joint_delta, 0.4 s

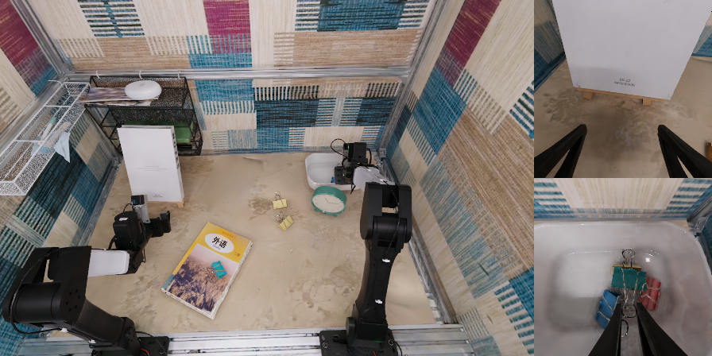R joints -8 125 91 -17 -1 -6, 554 -376 58, 61 -6 -79, -3 -100 6, 18. L joints 1 90 24 39 -1 -4, 391 314 81, 88 3 -47, 6 -100 4, 89. Camera -120 -75 884, 63 0 -77, -3 -100 -2

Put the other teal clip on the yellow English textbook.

R523509641315495493482
